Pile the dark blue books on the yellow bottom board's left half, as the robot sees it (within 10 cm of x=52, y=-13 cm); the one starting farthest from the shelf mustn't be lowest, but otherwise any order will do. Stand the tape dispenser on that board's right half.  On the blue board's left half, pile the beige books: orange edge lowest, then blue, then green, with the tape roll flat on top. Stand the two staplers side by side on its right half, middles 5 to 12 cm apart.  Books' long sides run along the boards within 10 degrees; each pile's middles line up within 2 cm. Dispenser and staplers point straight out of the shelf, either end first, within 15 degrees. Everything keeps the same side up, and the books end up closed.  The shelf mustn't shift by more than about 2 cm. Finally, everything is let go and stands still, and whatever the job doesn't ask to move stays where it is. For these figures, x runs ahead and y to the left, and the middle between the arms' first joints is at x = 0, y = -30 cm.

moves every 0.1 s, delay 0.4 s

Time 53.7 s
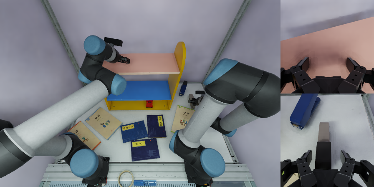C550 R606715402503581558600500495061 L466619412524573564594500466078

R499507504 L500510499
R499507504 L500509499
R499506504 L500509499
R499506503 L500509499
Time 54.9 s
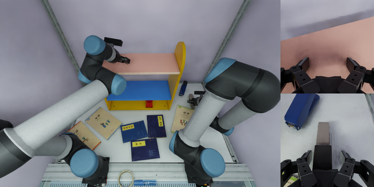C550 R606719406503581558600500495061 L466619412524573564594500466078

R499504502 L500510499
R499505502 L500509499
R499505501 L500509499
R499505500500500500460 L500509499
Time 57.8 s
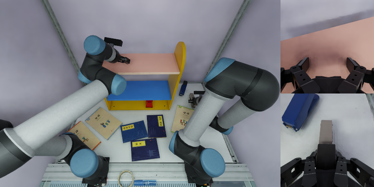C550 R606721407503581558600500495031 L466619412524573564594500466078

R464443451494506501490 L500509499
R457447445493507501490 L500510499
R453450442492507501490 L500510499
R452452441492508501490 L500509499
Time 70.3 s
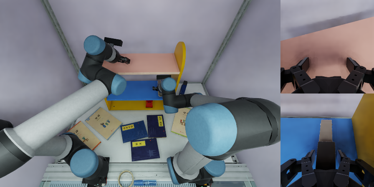C550 R531680406500581559600500500048 L466619412524573564594500466078

R500485464 L500510499
R500472454 L500509499
R501454448 L500509499
R501440444 L500509499
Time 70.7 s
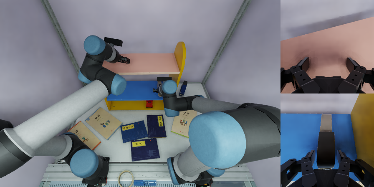C550 R531680400500581559600500500048 L466619412524573564594500466078

R501450456 L500509499
R501465469 L500510499
R500479481 L500509499
R500489490 L500509499
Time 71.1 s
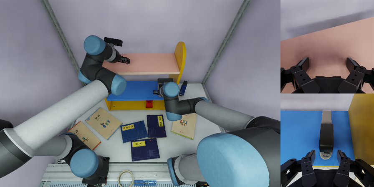C550 R531672391500581559600500500048 L466619412524573564594500466078

R500495495 L500509499
R500497497 L500509499
R500498499 L500510499
L500509499
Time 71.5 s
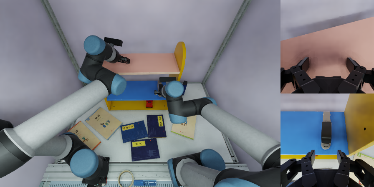C550 R531663383500581558600500500048 L466619412524573564594500466078

L500509499
L500509499
L500510499
L500509499
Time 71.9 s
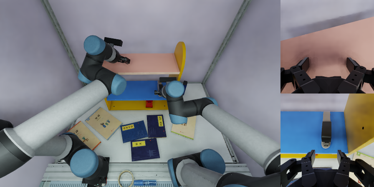C550 R531663383500581558600500500048 L466619412524573564594500466078

R513507500498504499500 L500509499
R545523497494513497500 L500509499
R586544488487526496500 L500510499
R623563472480538494500 L500510499
R606555472483533495500 L500509499
R614561457480537496500 L500509499
R605558448480536497500 L500509499
R580545455484529498500 L500509499
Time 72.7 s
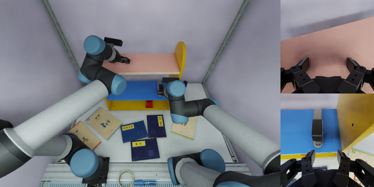C550 R544668382509584553599497487048 L466619412524573564594500466078

R563537459487524499500 L500510499
R539524471491515499500 L500510499
R523516481495509500500 L500509499
R512510488497505500500 L500509499
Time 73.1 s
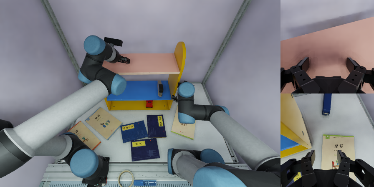C550 R571682373525591534591490459048 L466619412524573564594500466078

R505506493498503500500 L500509499
R502504495 L500509499
R501503496 L500509499
R500503497 L500510499
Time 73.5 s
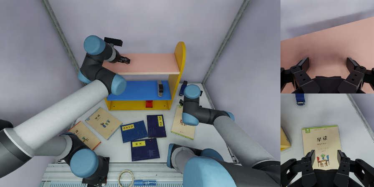C550 R580687367530592524585486449048 L466619412524573564594500466078

R500502498 L500510499
L500509499
L500509499
L500509499
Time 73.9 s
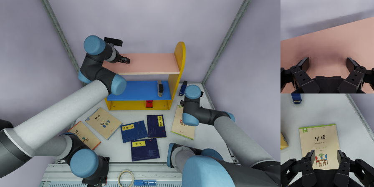C550 R581688366530593523584486448048 L466619412524573564594500466078

L500509499
R500499506501499500500 L500510499
R502498521503498500500 L500509499
R504497543506496501500 L500509499
R506498569509494501500 L500509499
R509501594512492502500 L500509499
R511507613514491502500 L500509499
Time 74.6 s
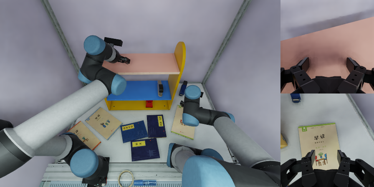C550 R581688366530593523584486448048 L466619412524573564594500466078

R512516625516490502500 L500509499
R510515600513492501500 L500510499
R509522599513491500500 L500509499
R509528595513491500500 L500509499
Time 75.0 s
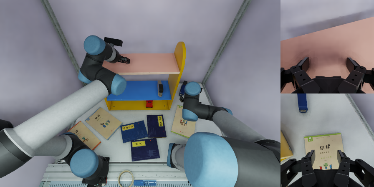C550 R582688382527591531587490452048 L466619412524573564594500466078

R508533592513491500500 L500509499
R507534583512492500500 L500509499
R505529564509493500500 L500509499
R504521543506495500500 L500509499
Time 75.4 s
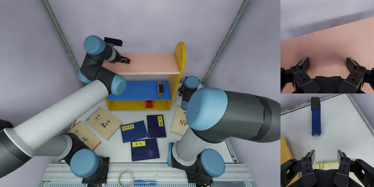C550 R585693407524587543590496457048 L466619412524573564594500466078

R502513526504497500500 L500510499
R501506515 L500509499
R501503508 L500509499
R501501505 L500509499
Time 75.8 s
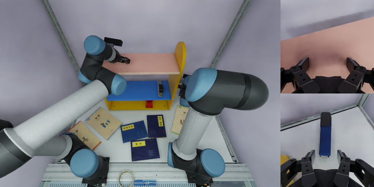C550 R586700425521583551593500463048 L466619412524573564594500466078

R501500504 L500509499
R500499503 L500509499
R500499502 L500509499
L500510499
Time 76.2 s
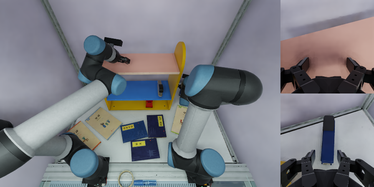C550 R586702428520582553593500464048 L466619412524573564594500466078

L500509499
L500509499
L500509499
R502505502500500500520 L500509499
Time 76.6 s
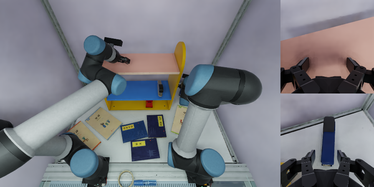C550 R587702429520582554593500464048 L466619412524573564594500466078

R504510504500499500520 L500509499
R506515507500499500520 L500509499
R507518509500498500520 L500509499
R507519509500498500512 L500509499
R507520510 L500509499
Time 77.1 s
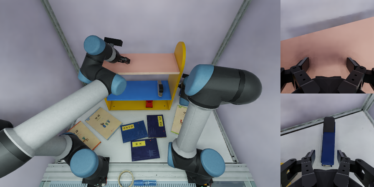C550 R587703429520582554593500464048 L466619412524573564594500466078

R507520511 L500509499
R507520511 L500510499
R506519511 L500509499
R506517509 L500509499
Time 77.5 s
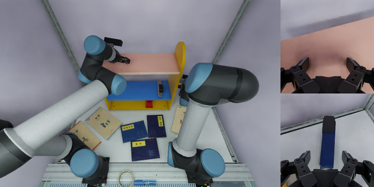C550 R588707431519582554594500466068 L466619412524573564594500466078

R505515509 L500509499
R504514508 L500509499
R504513508 L500509499
R503512508 L500509499
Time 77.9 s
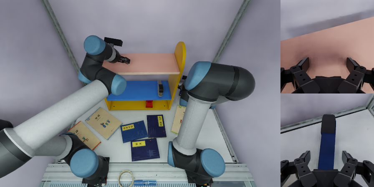C550 R590711434519582554594500466068 L466619412524573564594500466078

R503511507 L500509499
R503511506 L500510499
R503510506 L500509499
R502507504 L500509499
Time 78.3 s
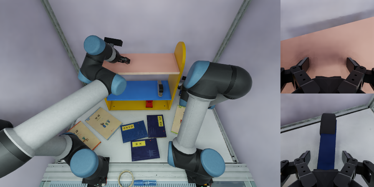C550 R591715436519582554594500466068 L466619412524573564594500466078

R502506504 L500509499
R502506503 L500509499
R502506503 L500509499
R502506503 L500509499
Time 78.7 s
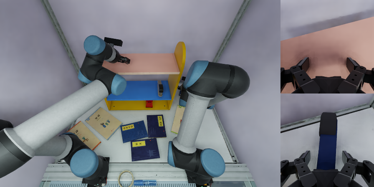C550 R591717438519582554594500466068 L466619412524573564594500466078

R502506503 L500509499
R502505503 L500509499
R502505503 L500509499
R501504503 L500509499
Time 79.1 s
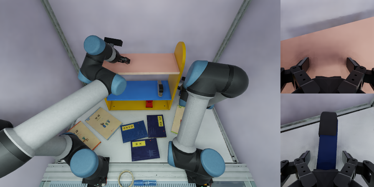C550 R591718438519582554594500466068 L466619412524573564594500466078

R501504503 L500510499
R501504502 L500510499
R501504502 L500509499
R501504502 L500509499
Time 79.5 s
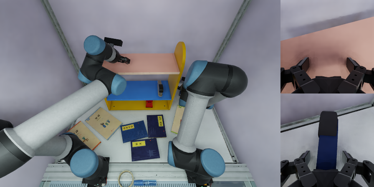C550 R592719439519582554594500466068 L466619412524573564594500466078

R501504502 L500509499
R501504502 L500509499
R501504502 L500509499
R501504502 L500510499
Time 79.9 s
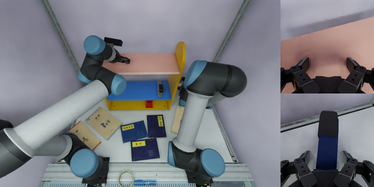C550 R592720440519582554594500466068 L466619412524573564594500466078

R501503502 L500509499
R501502501500500500460 L500509499
R501502501500500500460 L500509499
R501501500500500500460 L500509499
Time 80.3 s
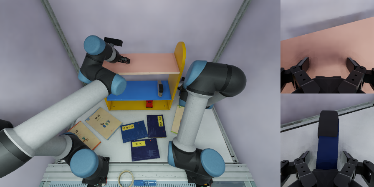C550 R592721440519582554594500466068 L466619412524573564594500466078

L500509499
R501501500500500500460 L500509499
R500500500500500500460 L500510499
R500501500500500500462 L500510499
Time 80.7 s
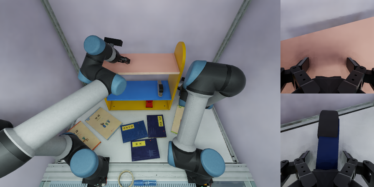C550 R592721440519582554594500466060 L466619412524573564594500466078

R500501499500500500463 L500509499
R500501499500500500467 L500509499
R500501499499500500467 L500510499
R500501499499500500467 L500509499
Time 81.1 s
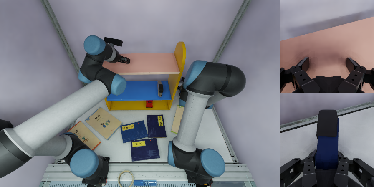C550 R592721441519582554594500466032 L466619412524573564594500466078

L500509499
L500509499
L500509499
L500510499
L500509499
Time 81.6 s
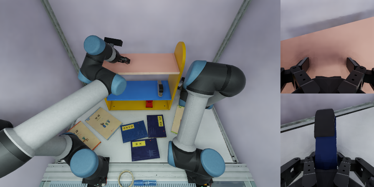C550 R592721441519582554594500467032 L466619412524573564594500466078

L500509499
L500509499
L500510499
L500509499
L500509499
L500509499
L500509499
R500479492 L500509499
R499458486 L500510499
R495441471499500500490 L500509499
R490431457498499500490 L500509499
R485431443497499501490 L500509499
R486448451497499501490 L500509499
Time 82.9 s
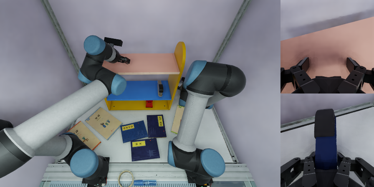C550 R592720440519582554594500467032 L466619412524573564594500466078

R484452444496499501490 L500509499
R481453440495498501490 L500509499
R479450432495498502490 L500510499
R477447426494498502490 L500509499
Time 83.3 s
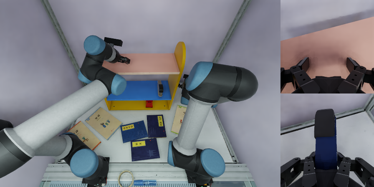C550 R590704430518583552594500467032 L466619412524573564594500466078

R481459441496498502490 L500509499
R481458439496498502490 L500509499
R480457437496498501490 L500509499
R478452431495498501490 L500509499
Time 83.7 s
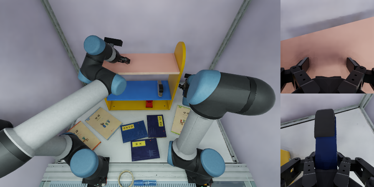C550 R586693416517585549595500468032 L466619412524573564594500466078

R476449425494498502490 L500509499
R481460441496499501490 L500509499
R481459439495498502490 L500509499
R480458437495498502490 L500509499
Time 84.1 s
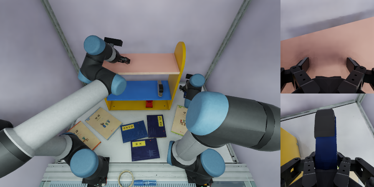C550 R581682402515587546595500470032 L466619412524573564594500466078

R478453431495498502490 L500509499
R472449429495497502490 L500509499
R477459445496498501490 L500509499
R474457447497497501490 L500509499
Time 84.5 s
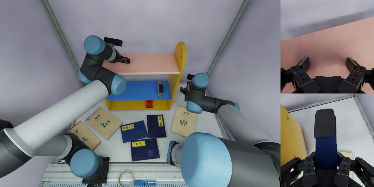C550 R577672387513590543596500471032 L466619412524573564594500466078

R467455452497496501490 L500509499
R460450453497495501490 L500509499
R450446458498494500490 L500509499
R442444464498492500490 L500509499
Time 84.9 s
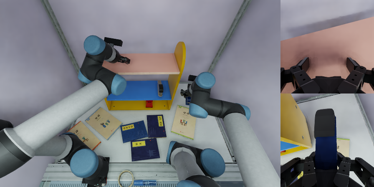C550 R571661371511592539596500473032 L466619412524573564594500466078

R434443472499491500490 L500509499
R448456481500493500490 L500509499
R443456485500492500490 L500509499
R439455488501491500490 L500509499
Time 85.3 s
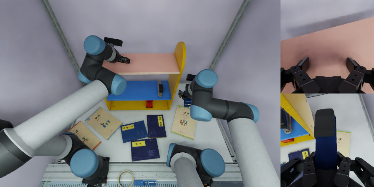C550 R561650361508593537597500477032 L466619412524573564594500466078

R431451489501490500490 L500509499
R444460492501492500490 L500509499
R460471494500494500490 L500509499
R477483496500497500490 L500509499
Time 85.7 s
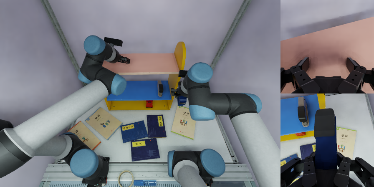C550 R547639357506593537599500484032 L466619412524573564594500466078

R488491497 L500509499
R494495498 L500509499
R497497499 L500509499
R499498499 L500509499
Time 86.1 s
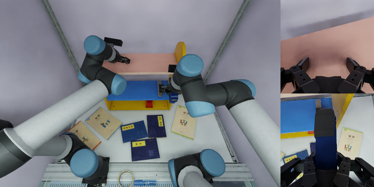C550 R534630355504593537600500490032 L466619412524573564594500466078

L500509499
L500510499
L500509499
L500509499
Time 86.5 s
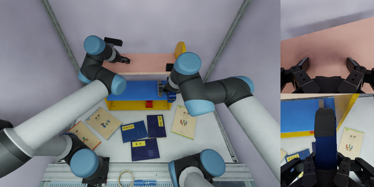C550 R533629355503593537600500491032 L466619412524573564594500466078

R494514507500498498490 L500509499
R481541517500495495490 L500509499
R474556520500494493490 L500509499
R477551517499494494490 L500509499
R483538511499496496490 L500509499
R490524506499498497490 L500509499
R495513503 L500509499
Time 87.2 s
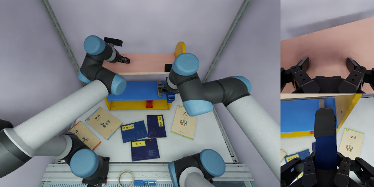C550 R531633357505593537600498493032 L466619412524573564594500466078

R497508501 L500509499
R499505500 L500509499
R499504500 L500509499
R500502500 L500509499
